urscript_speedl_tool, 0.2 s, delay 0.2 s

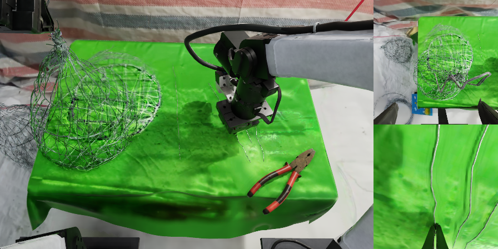R 131 532 284, 0 100 -1, 93 1 36, 1. L -222 243 280, 2 88 48, 100 -2 -1, 92. Camera 545, 3 87 48, 100 -3 0

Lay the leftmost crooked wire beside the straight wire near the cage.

speedl(in_tool([-0.004, 0.002, 0.005, 0.00, 0.00, 0.01]), a=5) # right
rq_move(255) # right
speedl(in_tool([0.000, 0.000, 0.000, 0.00, 0.00, 0.00]), a=5) # left
rq_move(0) # left
